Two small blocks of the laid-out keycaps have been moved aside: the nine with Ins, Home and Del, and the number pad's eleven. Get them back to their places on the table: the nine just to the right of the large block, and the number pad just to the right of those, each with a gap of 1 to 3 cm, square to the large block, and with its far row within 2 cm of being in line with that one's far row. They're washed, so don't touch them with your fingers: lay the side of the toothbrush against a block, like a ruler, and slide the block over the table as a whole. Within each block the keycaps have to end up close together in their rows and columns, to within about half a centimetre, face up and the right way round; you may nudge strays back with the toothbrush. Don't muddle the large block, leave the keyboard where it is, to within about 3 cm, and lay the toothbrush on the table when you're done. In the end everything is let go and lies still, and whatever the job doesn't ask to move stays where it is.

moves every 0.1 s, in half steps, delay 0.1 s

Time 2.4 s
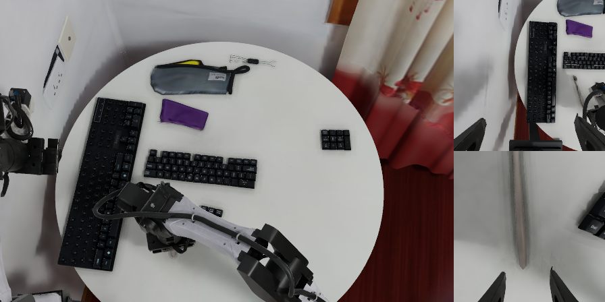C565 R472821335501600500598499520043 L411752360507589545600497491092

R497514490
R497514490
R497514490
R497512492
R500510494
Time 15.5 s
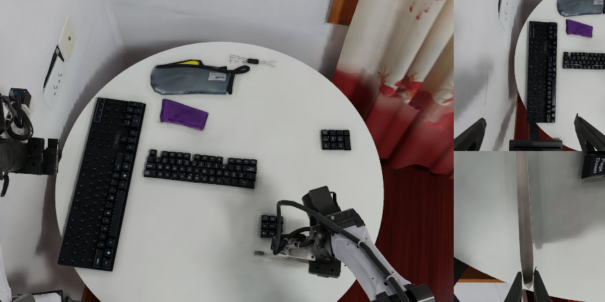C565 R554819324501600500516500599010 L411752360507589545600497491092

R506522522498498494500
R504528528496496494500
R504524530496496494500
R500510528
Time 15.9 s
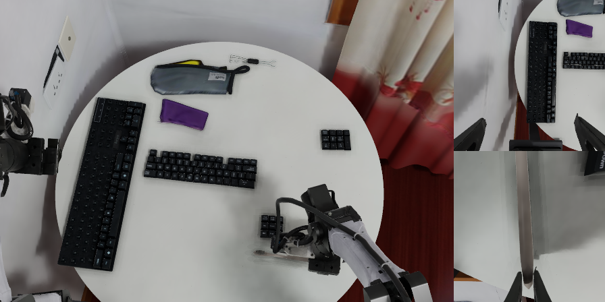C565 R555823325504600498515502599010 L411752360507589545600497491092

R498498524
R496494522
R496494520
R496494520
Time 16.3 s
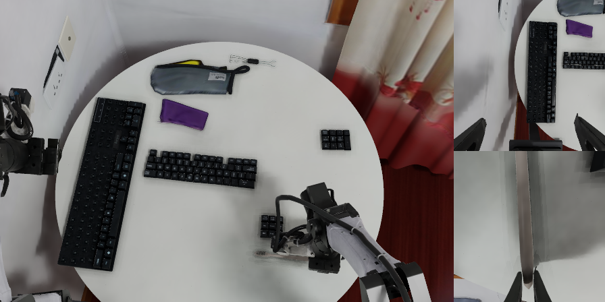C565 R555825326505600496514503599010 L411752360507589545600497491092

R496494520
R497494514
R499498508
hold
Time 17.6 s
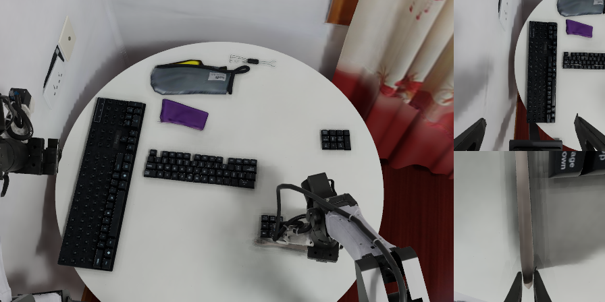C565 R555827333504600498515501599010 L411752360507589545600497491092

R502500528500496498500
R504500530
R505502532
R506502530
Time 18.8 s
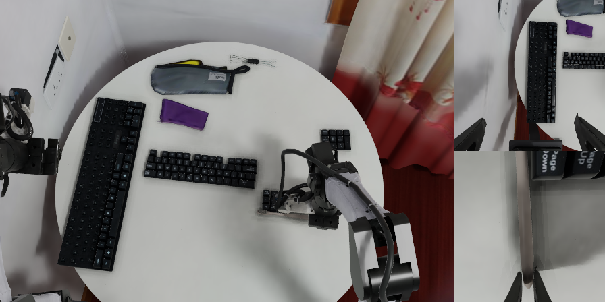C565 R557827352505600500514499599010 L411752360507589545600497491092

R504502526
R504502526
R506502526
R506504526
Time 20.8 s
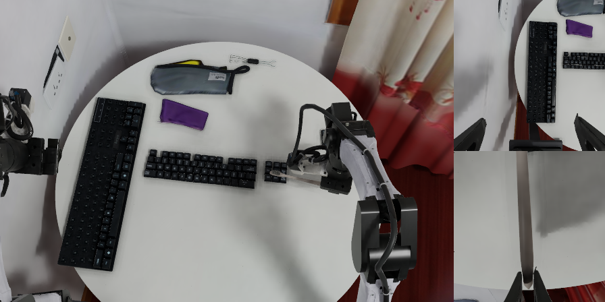C565 R564816368504600497527501596010 L411752360507589545600497491092

R551474538500602504500
R551498536496606504500
R551520534494608504500
R553532536496608504500
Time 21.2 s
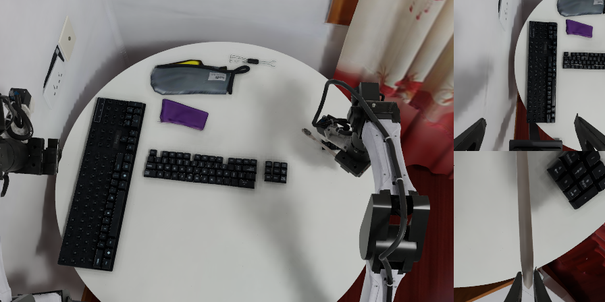C565 R576809377504600499573498568010 L411752360507589545600497491092

R549540532496604504500
R546544528494600504500
R532540521496580504500
R519534514496564504500
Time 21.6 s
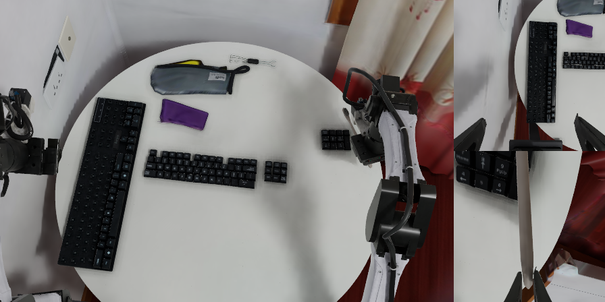C565 R586815383504600497597497524010 L411752360507589545600497491092

R502520506498540506500
R494510502498524506500
R490504499498512506500
R490504499498508506500
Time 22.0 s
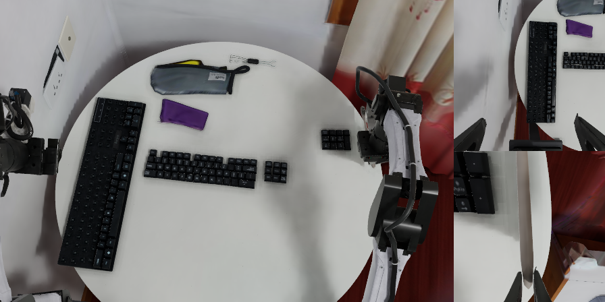C565 R589818384503600496600497505010 L411752360507589545600497491092

R490506499498506506500
R490506499498504504500
R483518491496504504500
R479528486496506502500
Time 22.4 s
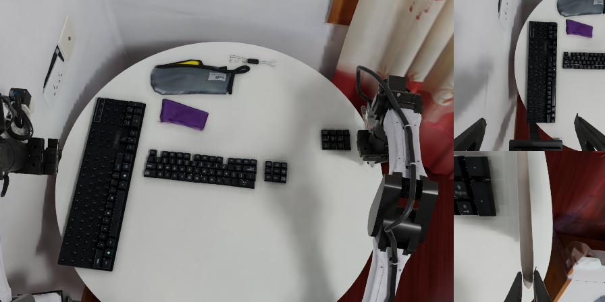C565 R588818385502600496600498502010 L411752360507589545600497491092

R476536478494506502500
R476538472492506503500
R476520480
R481506486
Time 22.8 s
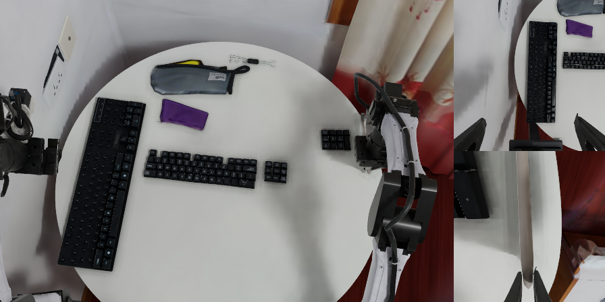C565 R587823383500600493600499498010 L411752360507589545600497491092

R485498491
R487498493
R487496493
R487496493
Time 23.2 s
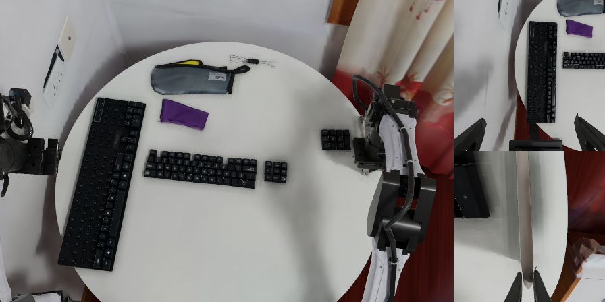C565 R586825382500600492600500496010 L411752360507589545600497491092

R490494495
R494490498
R498486502
R500486502
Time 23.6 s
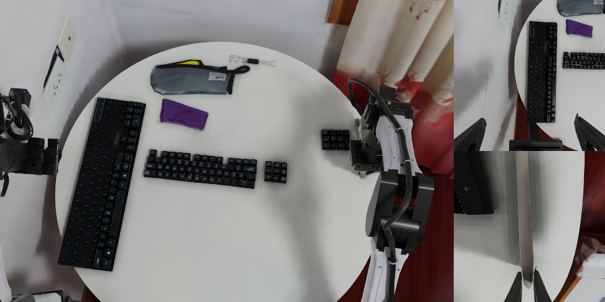C565 R584826381500600491600500498010 L411752360507589545600497491092

R500490502
R500496502
R500500500
hold
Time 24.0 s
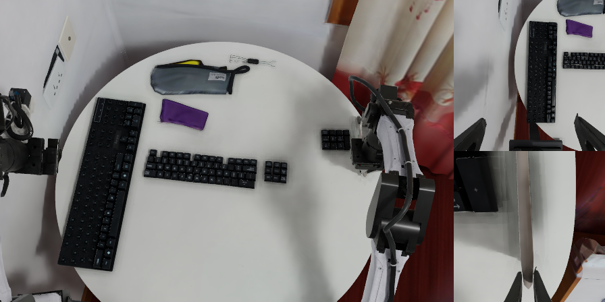C565 R585824381500600493600500498010 L411752360507589545600497491092

hold
R496510494
R491518487
R487520483
R483514485
R479504494
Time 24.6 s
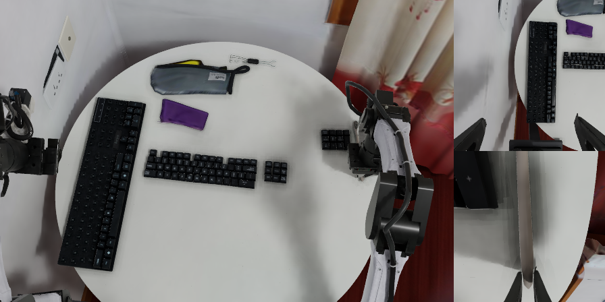C565 R583827379500600492600500498010 L411752360507589545600497491092

R473502494
R470502496
R466500497
R462500499500504500500
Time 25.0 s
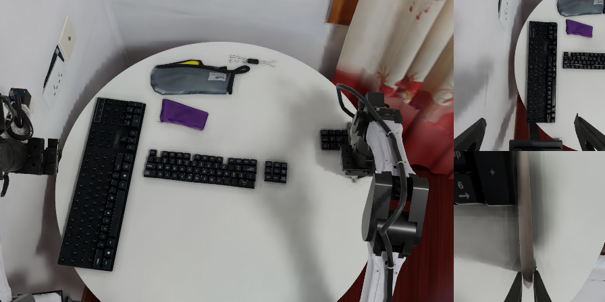C565 R579827379500600492600500499010 L411752360507589545600497491092

R460500499500506500500
R460500499500508500500
R462500499500510500500
R462498499500510500500
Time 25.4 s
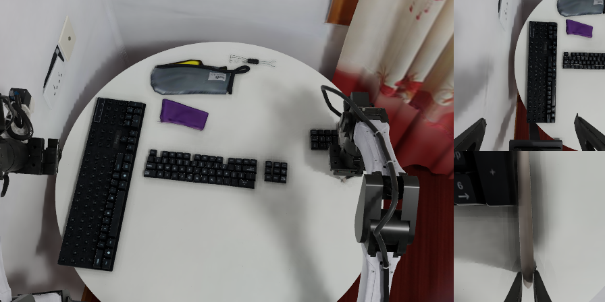C565 R572827379500600492600499497010 L411752360507589545600497491092

R462498499500510500500
R464498499500508500500
R466498499500508500500
R480498500500508500500
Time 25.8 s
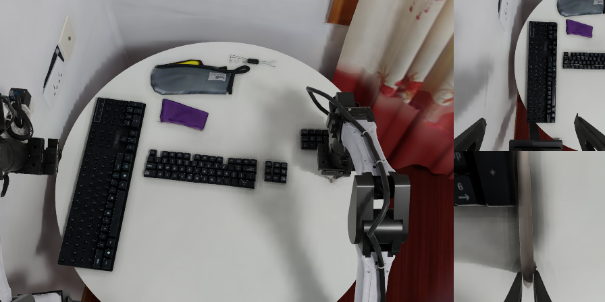C565 R565827379500600492600499494010 L411752360507589545600497491092

R492498501
R516486501504504500500
R532474499510502499500
R541444509510490495500
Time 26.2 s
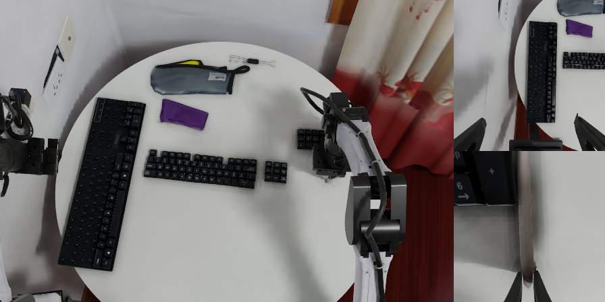C565 R563827378500600493600499492010 L411752360507589545600497491092

R546420518505478494500
R548420548505448486500
R549430578508420479500
R553456590508400471500
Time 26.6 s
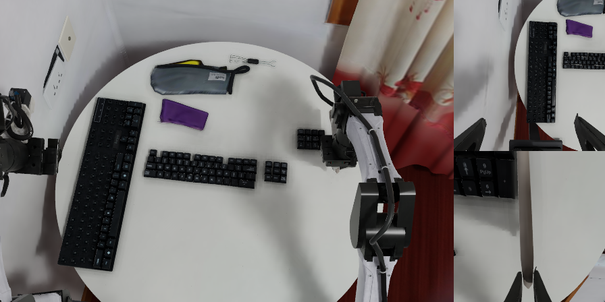C565 R567813382502600498600498506010 L411752360507589545600497491092

R559488581501392466500
R560512577501386464500
R561518579505384463500
R563532581509384465500
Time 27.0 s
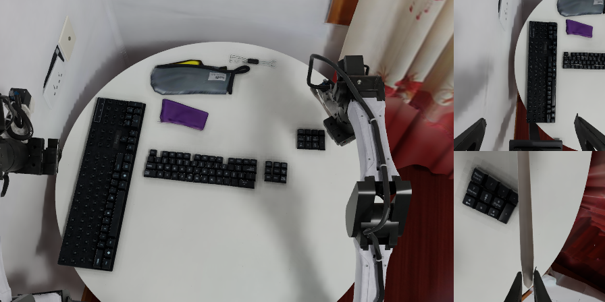C565 R572807397512599511583484553010 L411752360507589545600497491092

R563546581511384467500
R560564567508388469500
R554578552502390470500
R539572537498408478500
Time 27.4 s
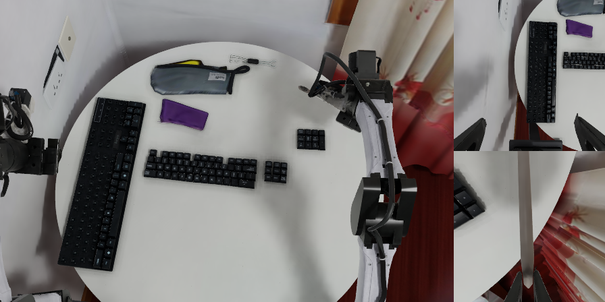C565 R580808413515592535540462583010 L411752360507589545600497491092

R526572524495424486500
R513568507489450493500
R506562498488470497500
R503554494490484499500
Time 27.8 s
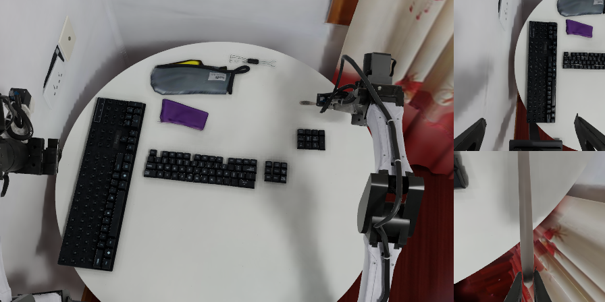C565 R584812418508590542507457590010 L411752360507589545600497491092

R506550496490492499500
R507548493490496501500
R509546493490498501500
R501550492492502499500
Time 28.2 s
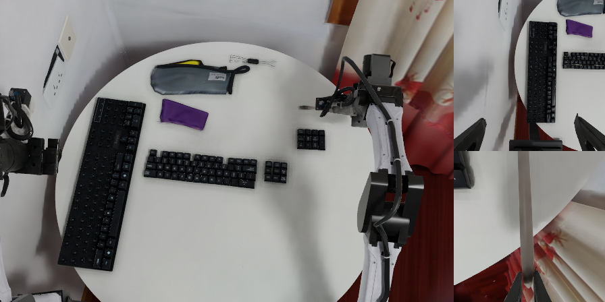C565 R584814418507591541503459591010 L411752360507589545600497491092

R491546491496504498500
R483540489498506496500
R483534487498508494500
R485514493500508496500
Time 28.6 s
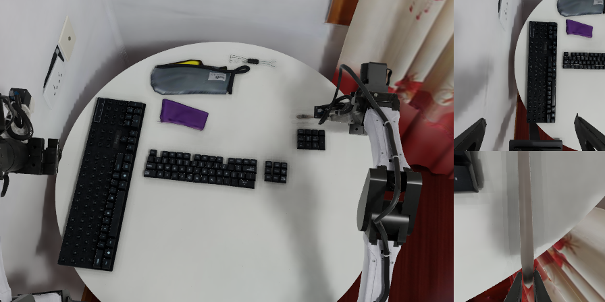C565 R583823417506592538503461592010 L411752360507589545600497491092

R490500499502508496500
R498490502502506496500
R502490502502506496500
R500490502502506496500
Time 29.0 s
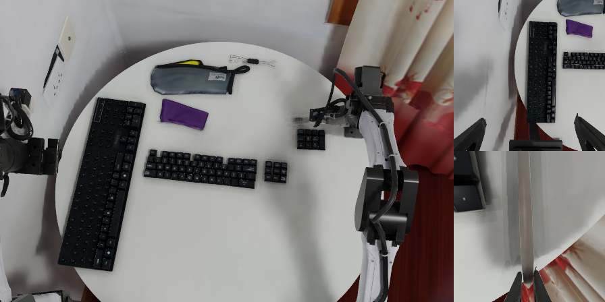C565 R581825416507592538504462592010 L411752360507589545600497491092

R500490502502506496500
R500490502
R498490502
R500490502
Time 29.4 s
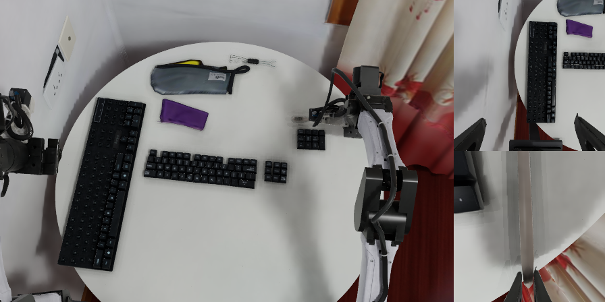C565 R581825416509592537505462592010 L411752360507589545600497491092

R500490502
R500490502
R500490502
R500490502
R498490502
R500490504
R500490504
R500490504
R500490504
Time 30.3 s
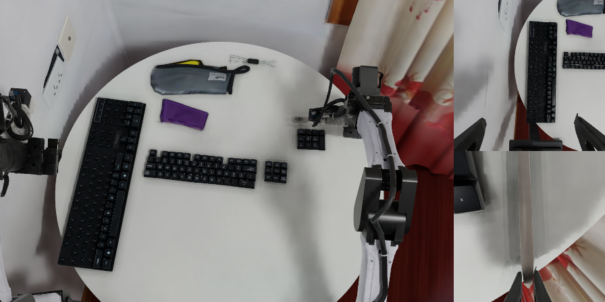C565 R582825416510592537506463593010 L411752360507589545600497491092

R500490504
R500490504
R498492504
R498492502
R500494502
R500496502
hold
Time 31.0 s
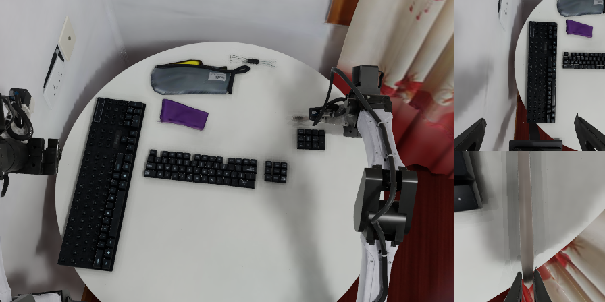C565 R582824416510592538506462592010 L411752360507589545600497491092

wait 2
R497508492
R497516484
R496524472
R493534460494500500500
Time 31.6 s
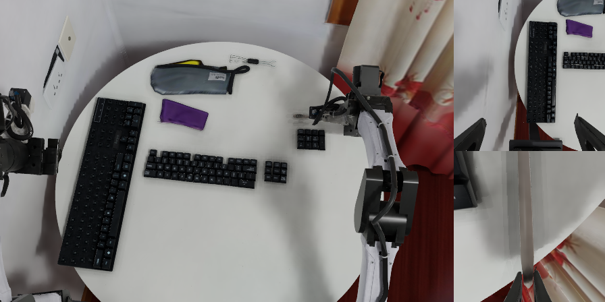C565 R582823416510591540506459591010 L411752360507589545600497491092

R492536454492500501500
R492530454490500501500
R494524450490502501500
R496520450492504501500
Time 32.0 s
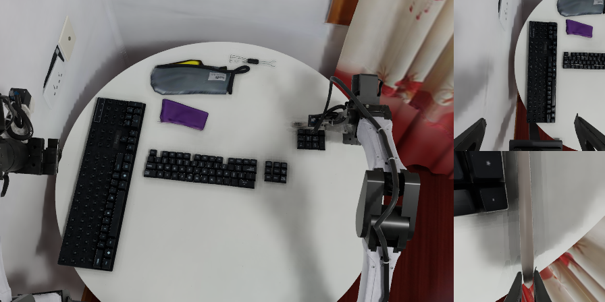C565 R581825411510592539505460592010 L411752360507589545600497491092

R496522446492506501500
R495524444492506501500
R495526442490506501500
R495526440490506501500
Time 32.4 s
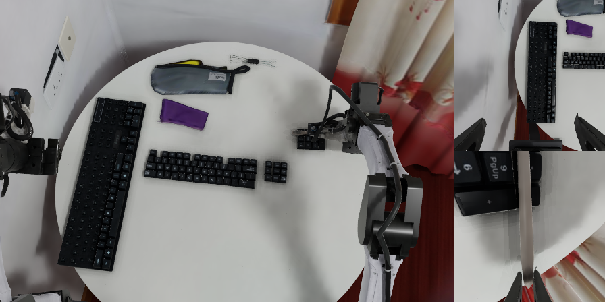C565 R580824406510592538506461592010 L411752360507589545600497491092

R495526442490504501500
R495526442492504501500
R495526442492504501500
R495526440490504501500
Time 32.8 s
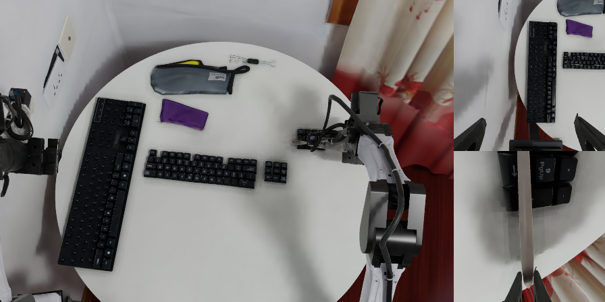C565 R579824398510593536507463593010 L411752360507589545600497491092

R493526440490504501500
R495526440490502501500
R495524442490502499500
R496524446490502499500
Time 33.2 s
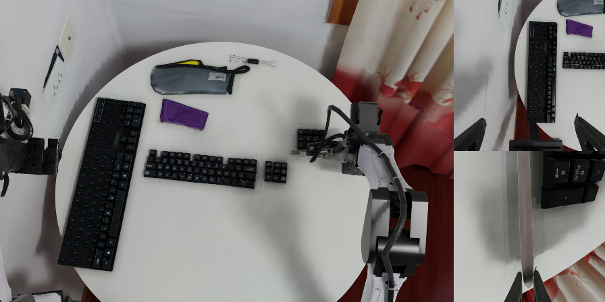C565 R579824391509593534508465593010 L411752360507589545600497491092

R497524460492502501500
R500526472492504501500
R502520494488504501500
R503512512484504501500
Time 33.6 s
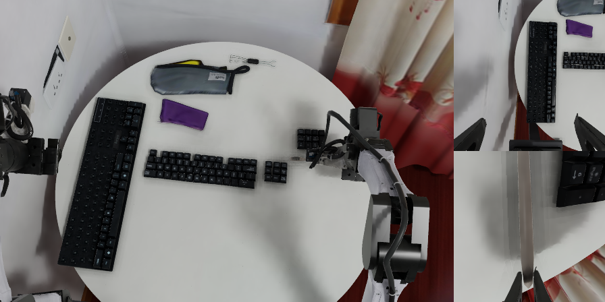C565 R578824387509594533507467594010 L411752360507589545600497491092

R504500528462504507500
R504504530441506511500
R506534530447506512500
R505560534465506511500
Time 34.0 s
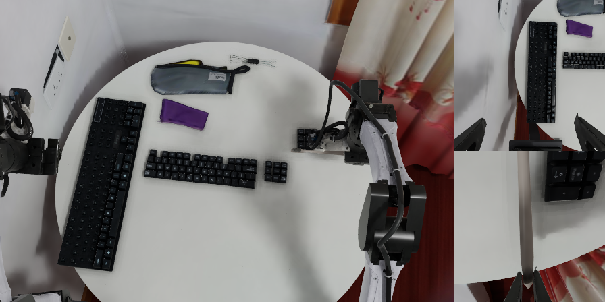C565 R578816390508599511508488599010 L411752360507589545600497491092

R503578516477506510500
R504582506485506507500
R503568494488506505500
R503554492488506505500
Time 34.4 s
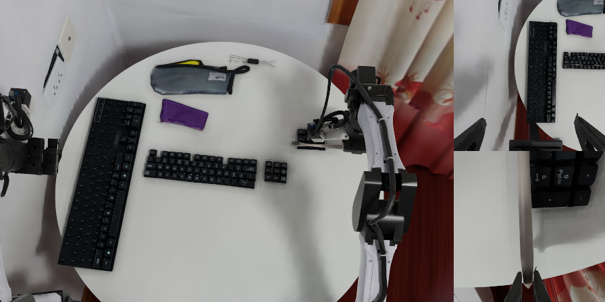C565 R578821395506600503509497600010 L411752360507589545600497491092

R503550490488506505500
R503550490488504505500
R503552488488504505500
R503552488488504505500
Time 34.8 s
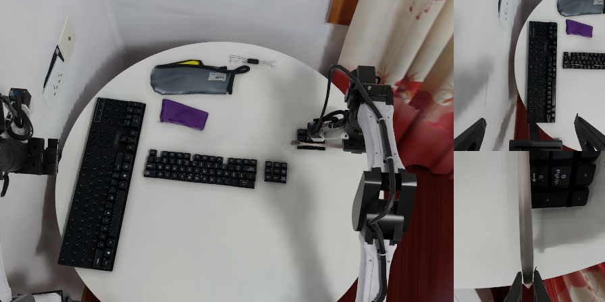C565 R578821395506600503509496600010 L411752360507589545600497491092

R503544486488504505500
R501528490494502502500
R500510496
R498504496
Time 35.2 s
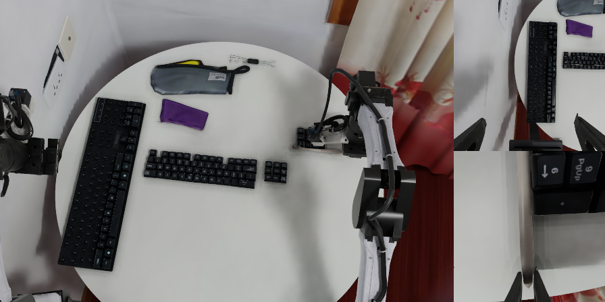C565 R579827394504600499511501599010 L411752360507589545600497491092

R498504494
R500502494
hold
R500496500
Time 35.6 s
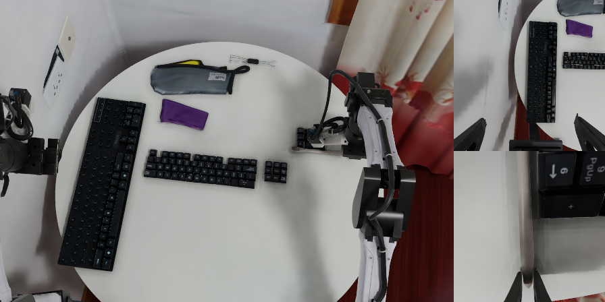C565 R579828393504600497511502599010 L411752360507589545600497491092

R500494502
R500494502
R500492502
R500492502
R500494502
R500494502
R500494502
R500494502
R500494502
R500494502
R500494502
R500464494506500502500
R499432488512500505500
